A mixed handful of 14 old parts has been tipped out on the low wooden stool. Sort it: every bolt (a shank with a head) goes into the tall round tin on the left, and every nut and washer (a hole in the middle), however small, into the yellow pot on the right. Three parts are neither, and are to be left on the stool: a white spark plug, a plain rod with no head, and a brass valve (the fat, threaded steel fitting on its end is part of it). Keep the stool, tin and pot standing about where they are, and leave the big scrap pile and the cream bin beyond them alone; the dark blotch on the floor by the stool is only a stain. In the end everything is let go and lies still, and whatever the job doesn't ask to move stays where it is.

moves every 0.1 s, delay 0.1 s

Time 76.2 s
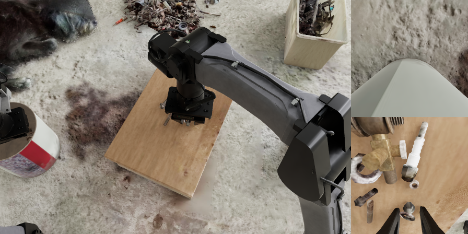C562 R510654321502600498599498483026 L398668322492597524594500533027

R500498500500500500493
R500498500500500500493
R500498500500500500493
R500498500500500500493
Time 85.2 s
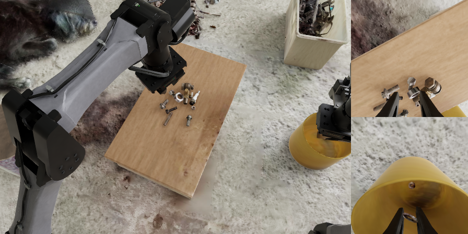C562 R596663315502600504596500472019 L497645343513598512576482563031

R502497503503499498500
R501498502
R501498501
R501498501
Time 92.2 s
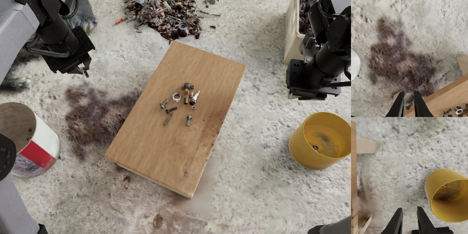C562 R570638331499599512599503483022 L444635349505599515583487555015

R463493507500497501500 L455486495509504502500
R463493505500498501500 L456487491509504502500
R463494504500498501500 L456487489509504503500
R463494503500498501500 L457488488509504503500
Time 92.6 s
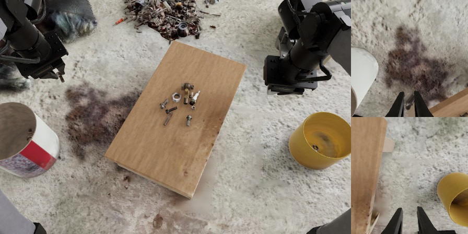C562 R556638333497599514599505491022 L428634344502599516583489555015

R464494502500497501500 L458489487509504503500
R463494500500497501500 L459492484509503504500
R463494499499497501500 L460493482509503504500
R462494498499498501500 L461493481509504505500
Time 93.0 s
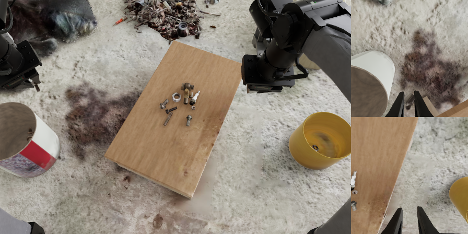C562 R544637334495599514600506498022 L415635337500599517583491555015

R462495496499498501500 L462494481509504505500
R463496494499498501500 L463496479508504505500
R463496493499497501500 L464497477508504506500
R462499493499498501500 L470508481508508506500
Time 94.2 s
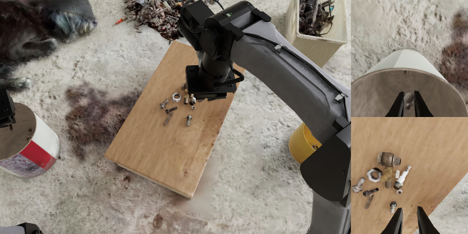C562 R518644331494599508600505507022 L399652322495599516592499538015

R495502496497502498500 L494500506508504504500
R495502496497502498500 L494498507509504503500
R495503496497502498500 L495499506508503503500
R494504496497502498500 L495502504507504503500
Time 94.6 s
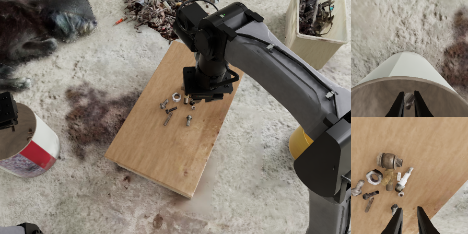C562 R517645332495600507600504507022 L399654322494598517594499535015

R494504496497502498500 L496502504507504503500
R495502496497502498500 L495499505507503503500
R496500496498502499500 L495497505507502502500
R497498496 L495495505507501502500
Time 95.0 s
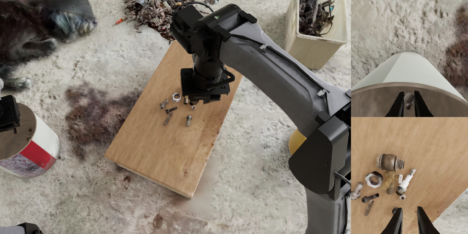C562 R516647332496600505600504506022 L399656322494598518594500533015

R498498495 L496495504507501502500
R498498495 L496495504507501502500
R498498495 L496495503507501502500
R498498495 L496495503507501502500
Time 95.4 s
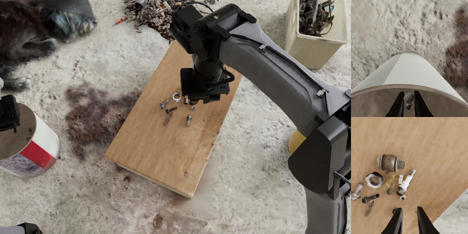C562 R516647332496600505600504506022 L399656322494598518595500533015

R498498495 L496495503507501502500
R498498495 L496494503507501502500
R498498495 L496493503507501502500
R498498495 L496493503507501502500
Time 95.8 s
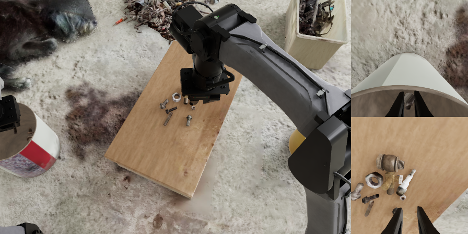C562 R516647332496600505600504506022 L399656322494598518595500532015

R498498496 L496493503507501502500
R498499497 L496493503507500502500
L496493503507500502500
L496493503507500502500
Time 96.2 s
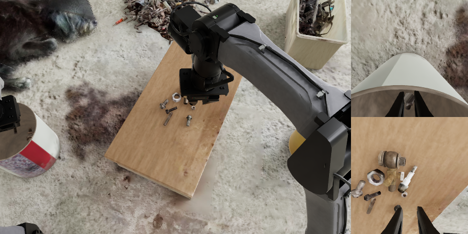C562 R516646331496600505600503505022 L399656322494598518595500532015

L496493503507500502500
L496493503507500502500
L496494503506500501500
L497496504504501501500
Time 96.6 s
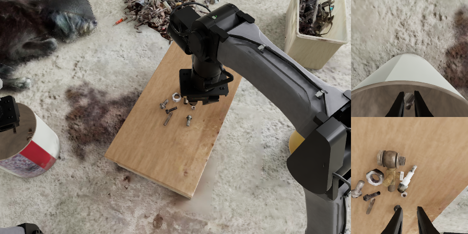C562 R516646331497600504600503505022 L399655322493597521595500533015

L499499503
hold
hold
hold
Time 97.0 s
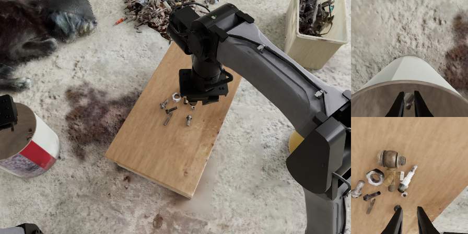C562 R515646330497600504600503505022 L398655323492597523595500532015

R498500500 L501504501
R497501501 L501507500
R496501501 L501507500
R496502500 L501508501
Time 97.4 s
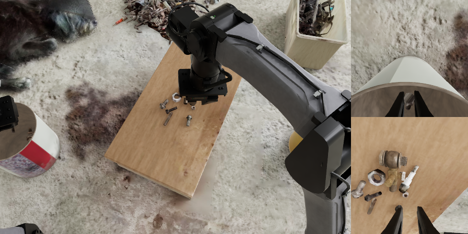C562 R515646331497600504600503505022 L398656322492597523595501532015

R495502500499500499500 L500508502
R496502500 L500508502
R497503501 L500508502
R501505499498500499500 L500509502
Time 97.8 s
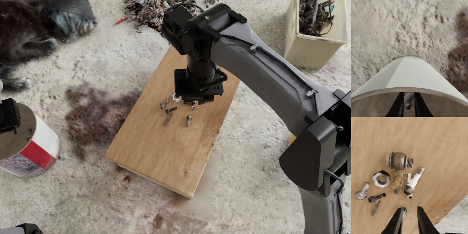C562 R513647331497600504600503505022 L398658322491597524595501532015

R501505499 L500509502
R501507500498500498500 L501511501
R501507500 L501512502
R501507500 L501512501
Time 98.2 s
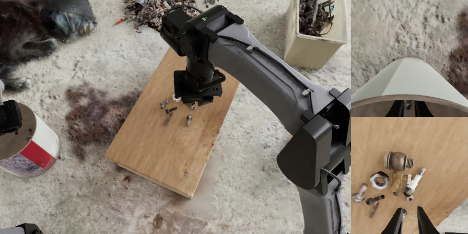C562 R513649331498600502600502505022 L398660322491597525595501532015

R501506500499500499500 L501512502
R501508500498500498500 L500513502
R501509500 L501513502
R501509500 L501515501
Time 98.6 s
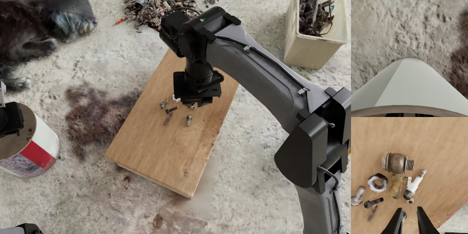C562 R513651331499600501600501505022 L398662323491596525595501532015

R501507499498500499500 L501515501
R501506499 L501515501
R501507499498500498500 L501515501
R501508499 L501516501
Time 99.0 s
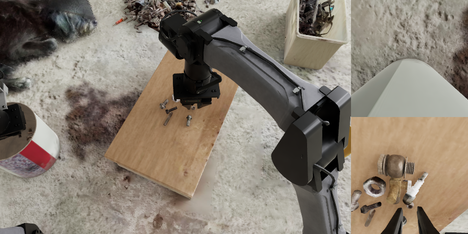C562 R513652331500600500600500505022 L398664323491596526595501532015

R501507499 L501516501
R502507499 L501513501
R502507499498500499500 L501510501
R502509499 L501508501
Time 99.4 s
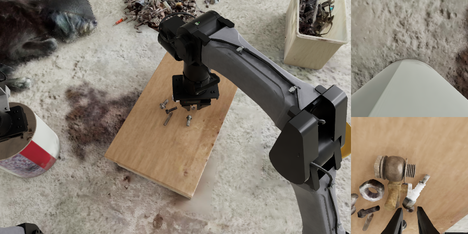C562 R513653331501600499600499505022 L398666323491596526595501532015

R502512499497500498500 L501508500
R502512499497500498500 L501508499498500498500
R502512499497500498500 L502508499497500498500
R500500500500500500500 L500500500500500500500
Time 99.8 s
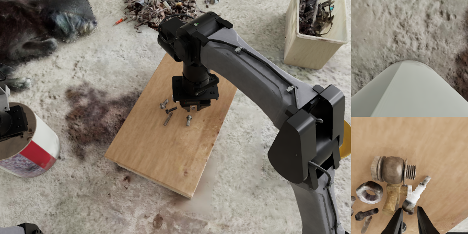C562 R513654331502600498600498505022 L398666323491596526595501532015

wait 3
R500501500500500500495 L501503499499500499500
R500500500500500500495 L502506498498499498500
R500500500500500500493 L502509497497499498500
R500501500500500500493 L502508497497499498514
R500500500500500500494 L502508498497499498511
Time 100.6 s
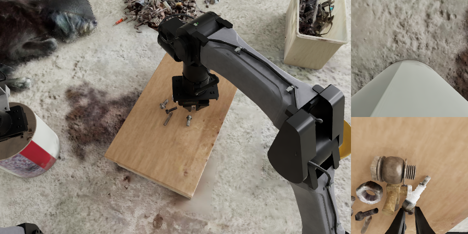C562 R513654331502600498600498505012 L398666323491596526595501532019

R500500500500500500495 L502508498498499498506
R500500500500500500495 L502508498498499498500
R500500500500500500495 L502508498498499498500
R500501500500500500495 L502506499498499498500
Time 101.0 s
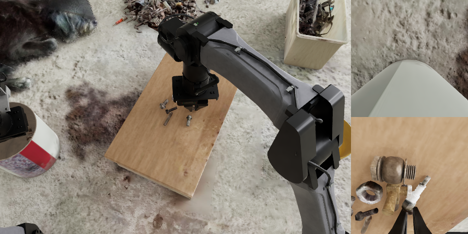C562 R513654331502600498600498505010 L398667322491596525595501532026

R500500500500500500506 L501506499
L501506499
L501506499
L501506499
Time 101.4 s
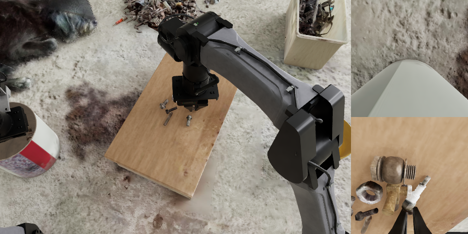C562 R513654331502600498600498505010 L398667323491596526595501532026

L501506499
L501505499
L500502500
L500501500
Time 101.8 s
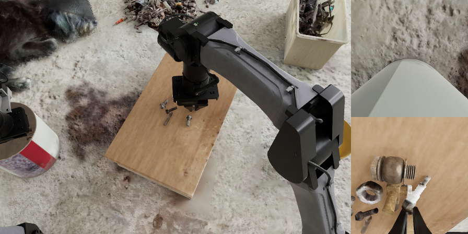C562 R513654331502600498600498505010 L398668322491597524595500532026

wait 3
R500495500501499501500 L500492501
R500489500502499502500 L500483503
R501476500506498504500 L500463503
R501463500509496506500 L499444503
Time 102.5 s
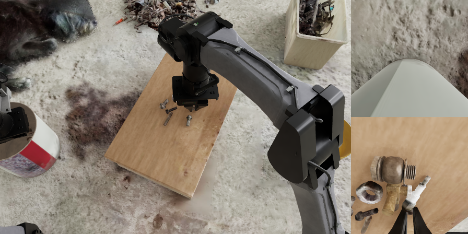C562 R513654331502600498600498505010 L398666323492597524595500533026

R511448501512496508500 L501430500500499499500
R522436502515497509500 L503425492
R535447505512500507500 L512434490497500498500
R547467507507502504500 L519445491496503497500
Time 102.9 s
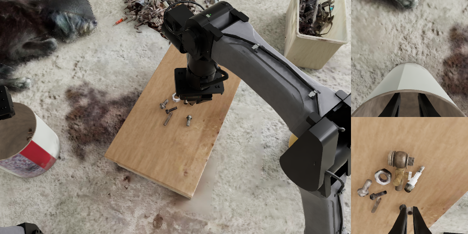C562 R515640331494599508600506507010 L396645328490596527594500534026

R549487509503504500500 L524458492495504497500
R547496506501503499500 L534473498494508497500
R543494503502503500500 L542486505493512497500
R544488503504503501500 L545495510493514498500
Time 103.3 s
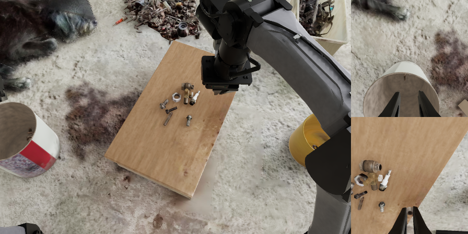C562 R530641334497600506600503499010 L403635330493596527596499527026

R545484503506504501500 L546496511494514498506
R545485502506503501500 L545493511496513499506
R544488501505503501500 L545490510497513499500
R544490499505503501500 L545491508497513499493
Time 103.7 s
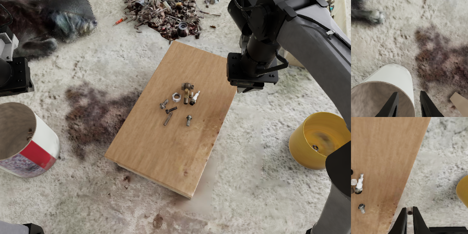C562 R544639335498600506600503492010 L417635337498597525599499512031

R544491497505504500500 L546492506497513499495
R543492495506504500500 L546493505496513499493
R542491494506504500500 L547494503496513499500
R543492492506504500500 L548494501497513500500
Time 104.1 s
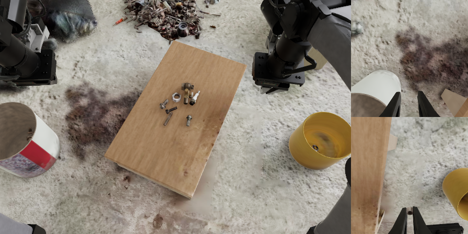C562 R558639334499600505599502484010 L431634342501597524600499498023

R543492491506504500500 L548494498497512500500
R542494488505504499500 L548494495497512500500
R541494487506504499500 L546495495497512500500
R540495485505503499500 L545496493496512500500
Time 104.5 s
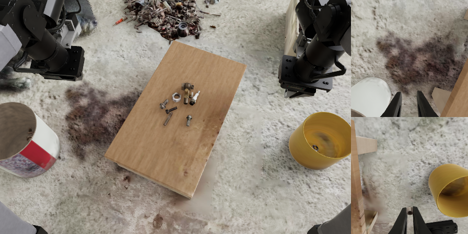C562 R570639331500600505597501476010 L445634343505597522599499486023

R540496483505504499500 L545496491496512501500
R539496481505504499500 L546496488496512501500
R537498480505504498500 L546496486496512501500
R535499478505504498500 L545497484496512501500
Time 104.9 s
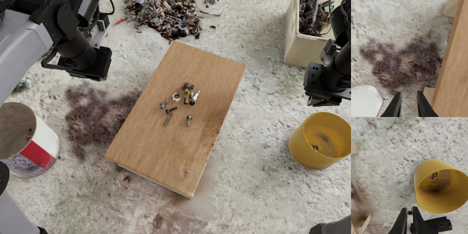C562 R584640324501600504594501467010 L462635343508598520596498472023

R534501477505504498500 L544498483496512501500
R534503476505504498500 L543499481496512501500
R525515483505499497500 L543500479496511501500
R515526491505495497500 L543501478496511502500
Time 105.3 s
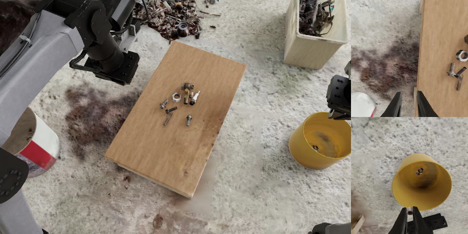C562 R595642317501600503591500460010 L476636341510598518591498460023

R509532498505492497500 L540502478496510502500
R508522504507493497500 L527500483496508502500
R507516507508493497500 L518506487495504503500
R507514508509494497500 L512509491494502504500
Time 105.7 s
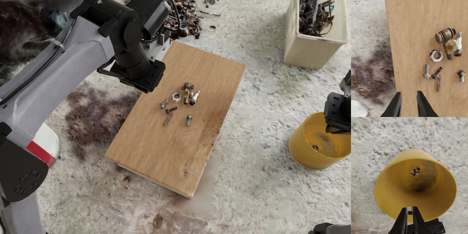C562 R595652315501600501594500465010 L488638337511598515588498452023

R506516505507494497500 L511513492494501504500
R506514504507495497500 L512512490494502504500
R506510504507496497500 L510508490494502504500
R506508504506496497500 L509504491495502503500
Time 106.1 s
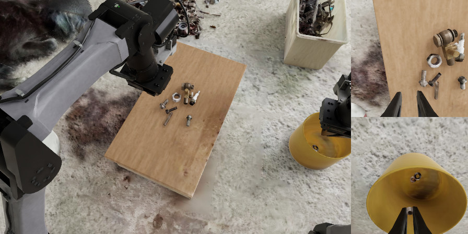C562 R595658315501600503595500469010 L491643338508599510588498452023

R506504503506497498500 L505501491496501502500
R506504503506497498500 L503502489496501503500
R505505501505497498500 L504503489496501503500
R505507500504497498500 L505505489495502503500
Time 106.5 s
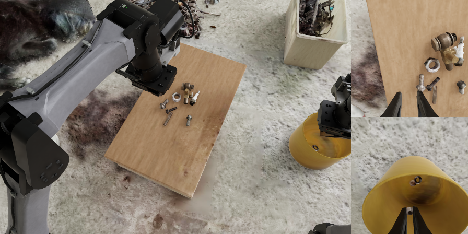C562 R595660316502600504596500471010 L492644338507599510588498452023

R504507501504497498500 L506506490495502503500
R504504501504498498500 L504503490496502503500
R504503501504498498500 L503499490497502502500
R505501501504498498500 L502497489497502502500
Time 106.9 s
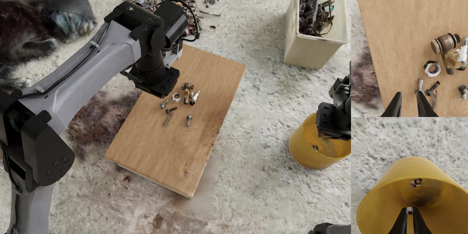C562 R595662316502600505596500472010 L493647338506600508588498452023

R504501500504498498500 L502496489497501502500
R504501500503498498500 L501497490497501502500
R504501499503499498500 L501497490497502502500
R504500499503499498500 L501497490497502502500
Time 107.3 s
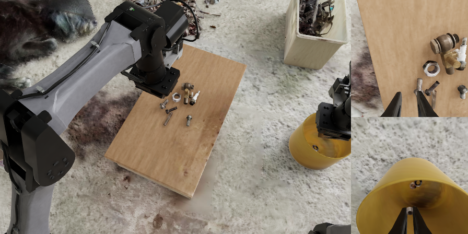C562 R595662316502600505596500472010 L493647338506599508588498452023

R504500499503499498500 L501497490497502502500
R504500499503499498500 L501497490497502502500
R504500499503499498500 L501497490497502502500
R504500499503499498500 L501498490497502502500
R504499500503499499500 L501498491498502502500
R504497501503499499500 L500500493
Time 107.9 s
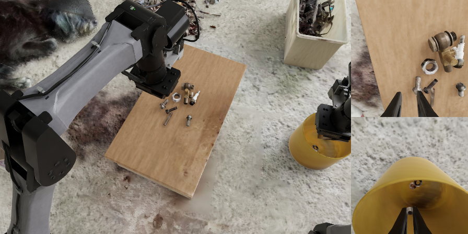C562 R596663315502600505596499473010 L494646337506600507587498451023

R503497502503499499500 L500500495
R501498501 L499500496
R501498500 L499500496
R501498500 L499500496
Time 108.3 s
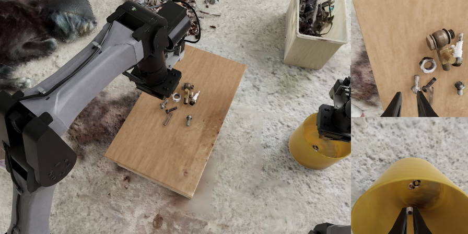C562 R596663315502600506596499473010 L494646337505600506587498451023

R501497500 L499500496
R501498500 L499500496
R501498500 L499500497
R501498500 L499500498
R501498500
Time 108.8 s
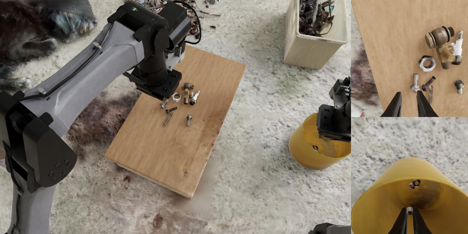C562 R596663315503600506596499473010 L494646336505600506587499451023

R501498500
hold
hold
hold
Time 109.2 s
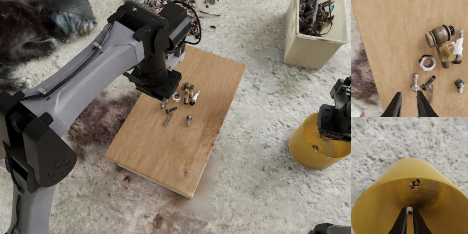C562 R596662315503600508596499473010 L494646336505600505587499451023

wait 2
R500503500 L503500500
R499506500 L505501501
R500506500 L506501501
R500507501 L507502500
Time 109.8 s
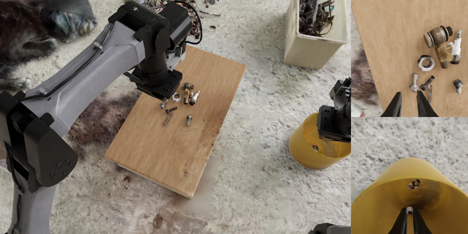C562 R596663315503600507596499473010 L495646336505600506587499450023

R500508502 L507503500499499500500
R500508502 L506502500
R500509502 L504504500498499501500
R500510502 L501506500
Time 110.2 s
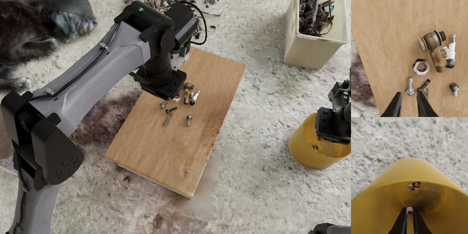C562 R596665315503600508596499473010 L497646336505600505586499450023

R500510501 L500506500
R500511501 L500507499498499501500
R500512501 L500509499
R500511501 L500509499498499502500
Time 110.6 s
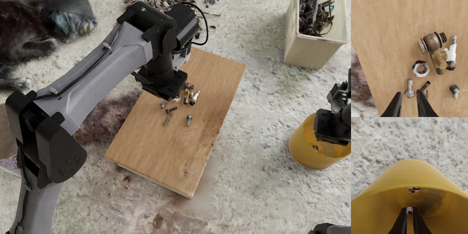C562 R596667315503600509596499473010 L497647336504600504586499450023

R500513501 L500510499498499502500
R500513501 L500512499497499502500
R500514501 L500510499498499502500
R500515500 L500509499498498501500
